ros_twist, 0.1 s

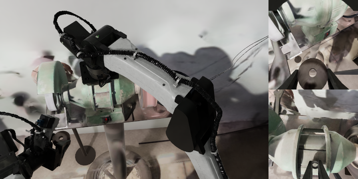R 411 48 213, 46 -2 -89, 0 -100 2, 10. L 273 202 118, 67 -48 -57, -58 -81 1, 53. Camera -74 43 765, 60 -12 -79, -20 -98 0

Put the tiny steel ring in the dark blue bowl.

right_twist: {linear: {x: -0.005, y: -0.015, z: 0.095}, angular: {x: -0.01, y: -0.11, z: 0.02}}
right_gripper: {position: 0.004}
left_twist: {linear: {x: 0.000, y: 0.000, z: 0.000}, angular: {x: 0.00, y: 0.00, z: 0.00}}
left_gripper: {position: 0.013}
